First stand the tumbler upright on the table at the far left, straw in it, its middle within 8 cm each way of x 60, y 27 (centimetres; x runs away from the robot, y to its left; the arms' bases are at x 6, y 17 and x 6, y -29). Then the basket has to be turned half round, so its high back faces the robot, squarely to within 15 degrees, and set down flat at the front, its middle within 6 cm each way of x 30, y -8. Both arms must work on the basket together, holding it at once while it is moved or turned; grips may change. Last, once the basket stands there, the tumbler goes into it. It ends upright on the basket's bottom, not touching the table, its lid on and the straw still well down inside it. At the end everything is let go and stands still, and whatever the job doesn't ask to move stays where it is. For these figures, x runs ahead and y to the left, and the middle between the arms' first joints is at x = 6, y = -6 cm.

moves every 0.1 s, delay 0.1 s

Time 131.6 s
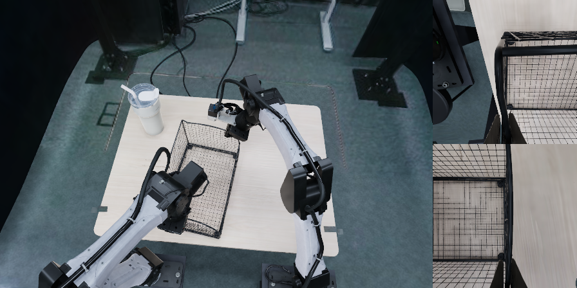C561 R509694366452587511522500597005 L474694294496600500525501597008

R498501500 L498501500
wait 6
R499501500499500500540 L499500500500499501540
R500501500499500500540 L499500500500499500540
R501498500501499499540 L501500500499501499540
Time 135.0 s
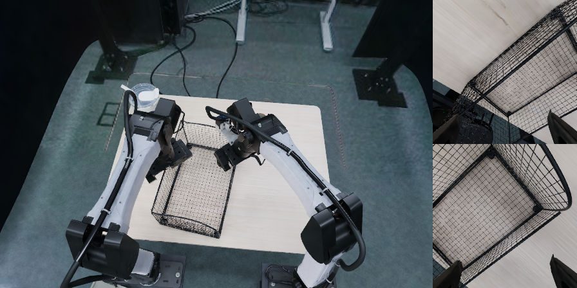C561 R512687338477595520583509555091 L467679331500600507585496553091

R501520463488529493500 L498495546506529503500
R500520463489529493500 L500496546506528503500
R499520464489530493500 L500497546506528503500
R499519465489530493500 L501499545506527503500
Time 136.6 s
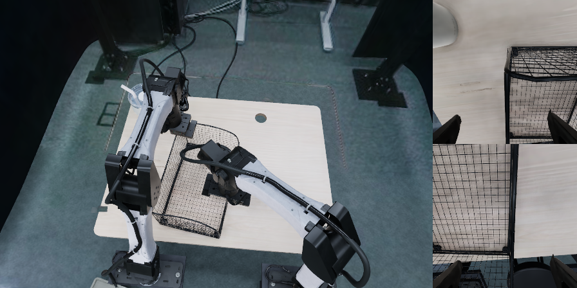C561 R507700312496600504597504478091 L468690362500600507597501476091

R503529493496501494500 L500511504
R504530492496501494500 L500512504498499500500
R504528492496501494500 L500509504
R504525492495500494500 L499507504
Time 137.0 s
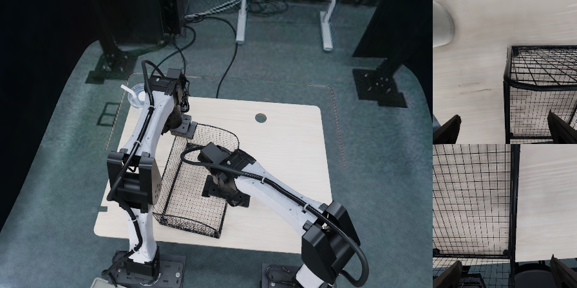C561 R507702312496600504597505477091 L468693362500600505597501476091

R504522492496500494500 L500506504
R503522493496500494500 L500505504
R503521493496500494500 L500505504
R503521493496500494500 L499505504
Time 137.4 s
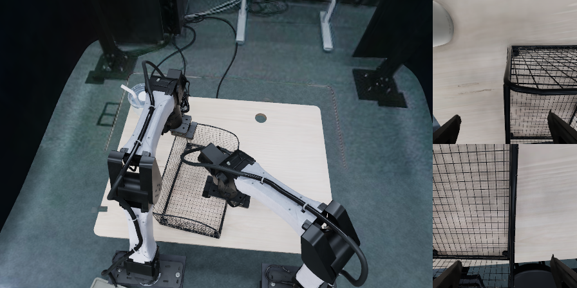C561 R507703312497600503597504478091 L468693362500600505597501476091

R504517494497500495500 L499504502
R503509497499501497500 L499502501
R501503500
hold
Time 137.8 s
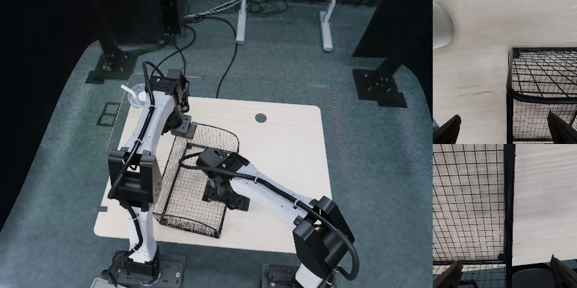C561 R508707310501600500597499477091 L468694363500600505597501476091

hold
hold
hold
hold
R503500501499499500460 L502500501500499500460
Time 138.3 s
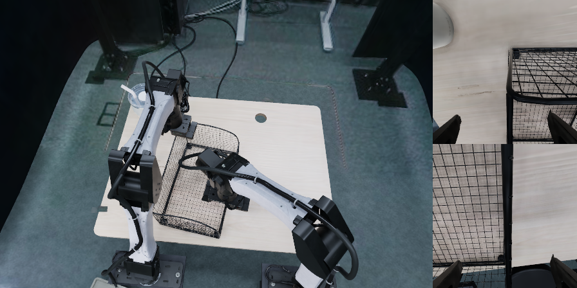C561 R508708310501600500597499477091 L468694363500600505597501476091

R507500502499498500460 L504500501500498500460
R507500502499498500460 L504500501500499500460
R506500501499498500460 L504498501500499500460
R504499502500499500460 L504497501501500500460
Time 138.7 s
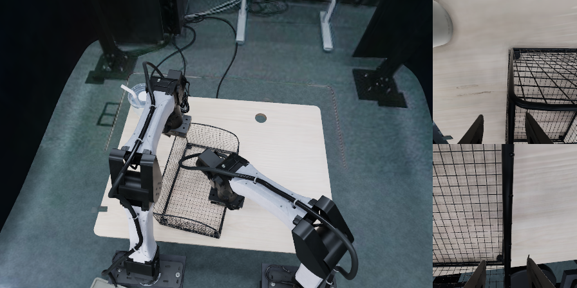C561 R508708310502600500598498479021 L468695363500600504598501478022

R504499502500499500480 L504496501501500500478
R504499502 L503496501
R504499502500500501495 L502496501
R505491503500498501495 L500488500501499501500
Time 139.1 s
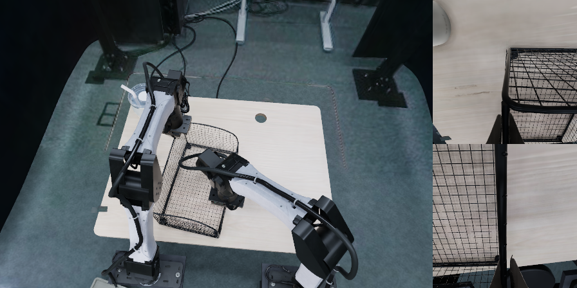C561 R508708310502600500598498479006 L468695363501600503598500478005

R506484503500497501495 L499481499501497501496
R512481508500491501495 L496478495502491501496
R516479512501486502495 L492477490503486501496
R520481517501479502495 L489479484505480501496
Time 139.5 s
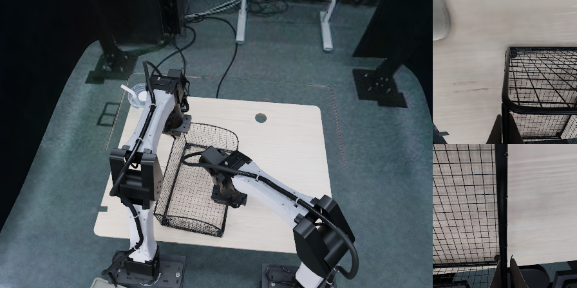C561 R512707312503600498599497485006 L468694362501600501599499485005

R522482519502475503495 L487479476505476502496
R521482522503472503495 L486478470505473502496
R519483525504471504495 L486478469506472503496
R517484526504471504495 L488480468505472503496
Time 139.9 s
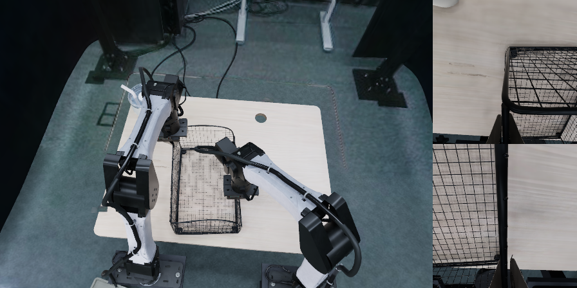C561 R520707316503600496599497511006 L466694354500600499599500510005

R516484527504471504495 L490481467505472503496
R514484529503471503495 L493483467505472502496
R513486530503471503495 L494486466505472502496
R511488530503471503495 L497488466505472503496
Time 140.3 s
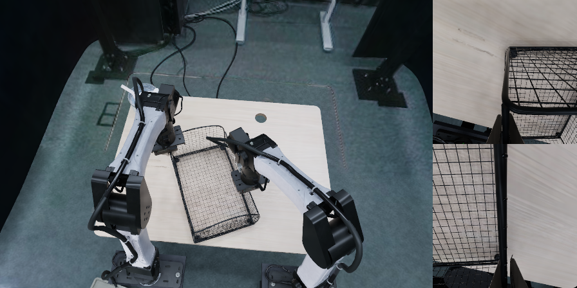C561 R526706323502600497592499538006 L464692343499600500593501538005

R509489529503471503495 L499488465504472503496
R508488529502471503495 L502488464504471503496
R506488529502471502495 L504489464504471503496
R504489527502471502495 L507490463504471503496
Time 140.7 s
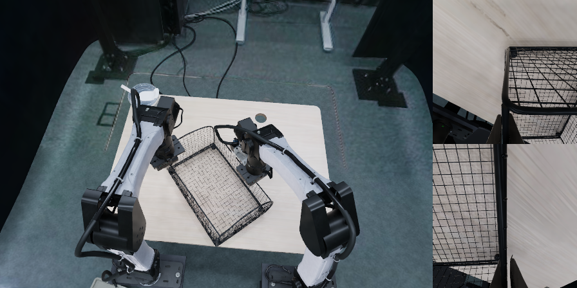C561 R531705331502600497578500563006 L465691332498600499578502562005

R502489526502471503495 L509491462504471504496
R500489525502471503495 L512492462504471504496
R498489524502470503495 L514493462503470503496
R495489523502470503495 L515494463503470503496
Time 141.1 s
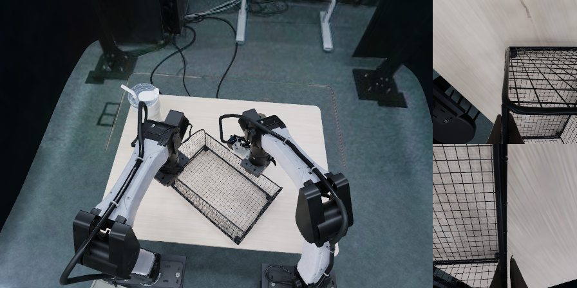C561 R533706338502600497558501582006 L470690321496600500558503581005

R494489522502471503495 L516495465503471502496
R493489516502478503495 L511495475503478502496
R492490513502481504495 L510497479503481502496
R492491512502483503495 L509499481503483502496
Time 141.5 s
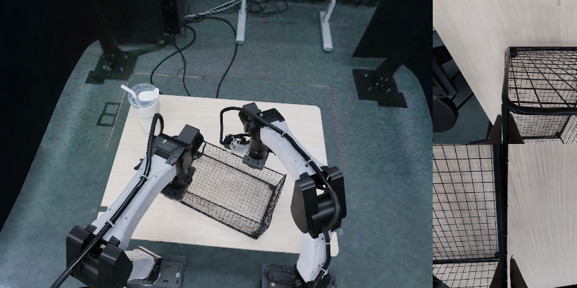C561 R533706342503600498538501592006 L475689312494600499539503592005

R492492511502483503495 L509500481502483502496
R492491509502487503495 L505499486502486502496
R493493506501490503495 L501503491502490501496
R493495506502493503495 L498505494503492501496
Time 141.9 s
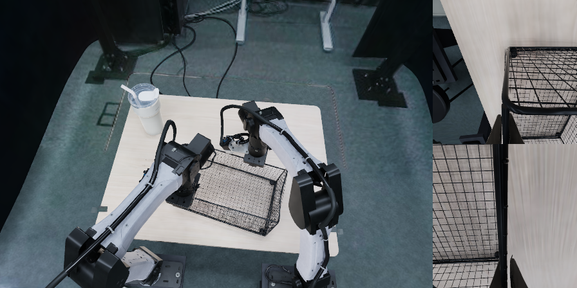C561 R533707344503600497527502596006 L479690308494600497528504596005

R493496505502494504495 L496507494502493502496
R494496505502495504495 L495507495503494503496
R494498503501495503495 L495508496502495503496
R493501501500495503495 L494508496502495503496
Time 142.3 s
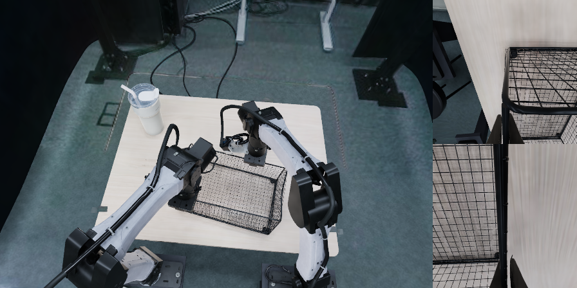C561 R533708346503600498523501597006 L480692307496600498524503597005

R493502500500496504495 L494508496502496503496
R493501499499497504495 L493506496501496504496
R493501498499497504495 L493503496501497504496
R493501497499498504495 L492503497501498504496
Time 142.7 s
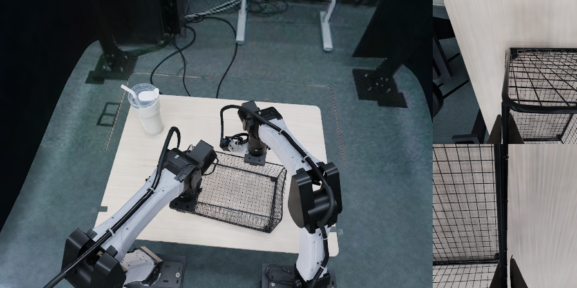C561 R533708346504600499522500598006 L480693306496600498522502597005

R493501497499498504495 L492503497501498504496
R493501497498498504495 L492503497501498504496
R493501497498498504495 L492503497501498504496
R493501497499498504495 L492502498501498504496
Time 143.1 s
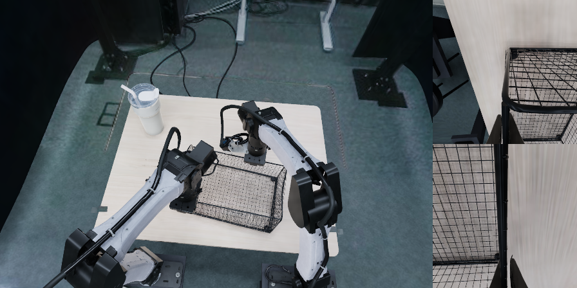C561 R533708346503600500521500598006 L481694306496600499522502598005

R493501497499498504495 L493502499501498504496
R493501497498498504495 L493501499501499504496
R494501496498499503495 L493501499501499503496
R494501496498499503495 L493501500500499503496
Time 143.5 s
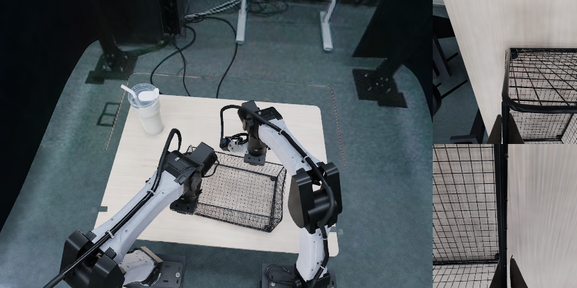C561 R533708346503600500521499598006 L481694306496600500521501598005

R494501496498499503495 L494500500
R495501497498499503495 L495500500
R495501497498499503495 L496500500
R496501497 L497500500
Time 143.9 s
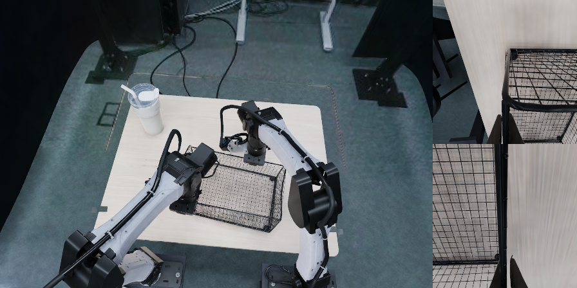C561 R532708346502600500520500598006 L480694306495600500521501598005

R497501497 L497500500
R497501498
R498501498
R498500499
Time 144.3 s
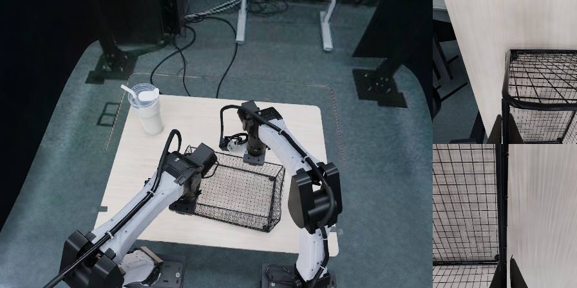C561 R531708346501600500520500598006 L479694306494600500521501598005

hold
hold
R499501499500500500540 L500500500500500500540
R499500499500500500540 L501500500500500500540
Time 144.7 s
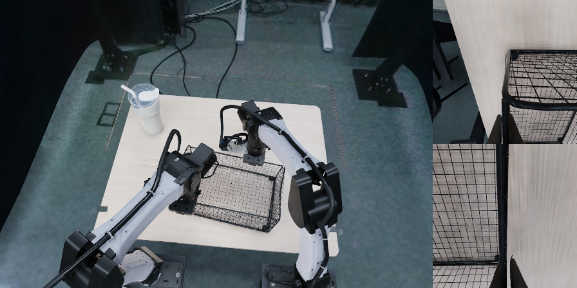C561 R531708346499600499520501598020 L477694306490600499520503598018

R502500500500500499540 L508500502501502497540
R503499502501501498540 L514499501500503494540
R503500502501501498539 L513499499499503494540
R503500502501501498519 L512499499499503494522
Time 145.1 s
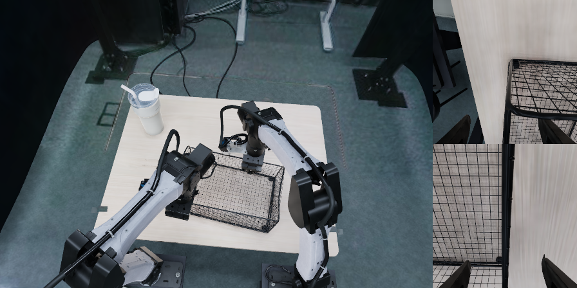C561 R530708346498600498519502598088 L476695306488599500518503598086

R503500502 L511499500500503494506
R503499502 L508498500500503496500
R503499502 L505498500500502498500
R502499502 L503498500
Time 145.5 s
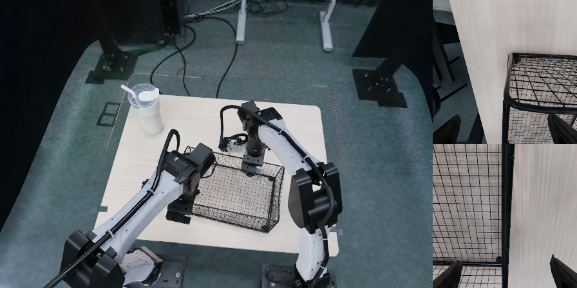C561 R531708346499600499519502598091 L478695306492600499519503598091

R501491501 L502485501502502498500
R500481501 L501473502504501497500
R500468505503503501500 L495461509505497492500
R501458509506505503500 L487457515506494487500
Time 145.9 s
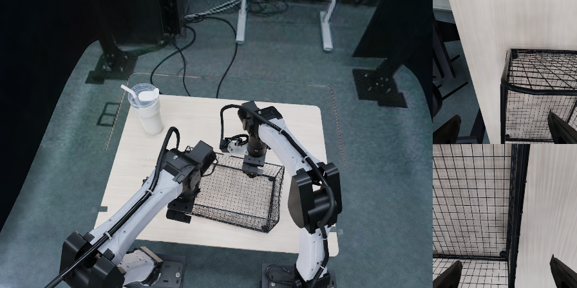C561 R532705344501600496520504598091 L479689306495600500520501598091

R506462508508508503500 L478464523505491484500
R511465507510511504500 L474473526504491483500
R514468505511512504500 L478482521502494485500
R517466503512513505500 L479488521501496485500
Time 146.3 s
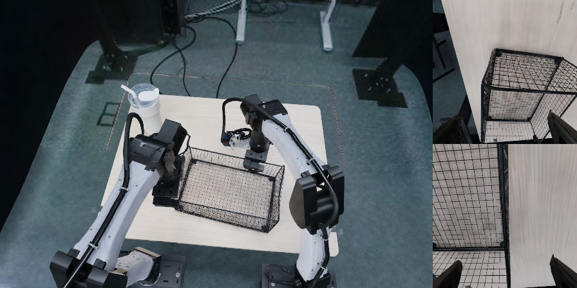C561 R534698345500600499528501596091 L470679316511599507505493600091

R519469499511513504500 L478493524501496484500
R519473499509513504500 L476495527501495484500
R520475499509513504500 L476497528502496484500
R520476500509513504500 L476499531504496484500
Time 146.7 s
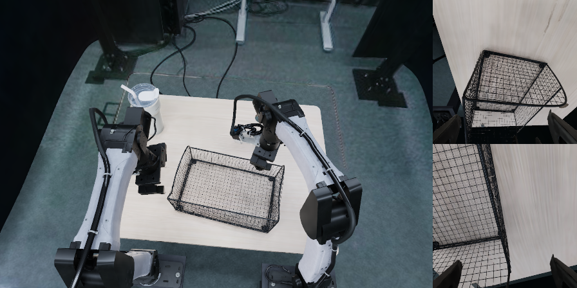C561 R539692345498600507540494592091 L461678324525596507495494600091

R521475499510513503500 L475501532505495484500
R514479499508510503500 L484499524505497488500
R515480498508510503500 L483500524505497488500
R517480498508511503500 L479501527505495487500
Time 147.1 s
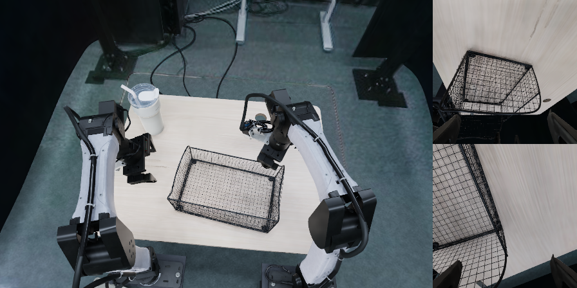C561 R544687344497599513550490586091 L455680332538592510489494599091

R521478497509512503500 L472505533505493486500
R516479498508509503500 L479504524504495489500
R516480498509509503500 L480503525505495489500
R518482497509510503500 L477502528506494488500
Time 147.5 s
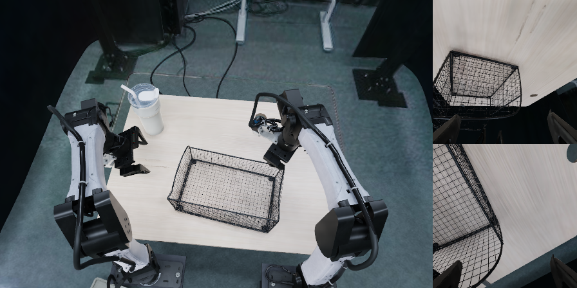C561 R550684343497598519558486580091 L447683341548587514481494598091

R521481495509512503500 L470505533506492486500
R517482496508509502500 L477505524504494488500
R517482496508510502500 L478504525505494488500
R519484495508510502500 L477503529506493487500
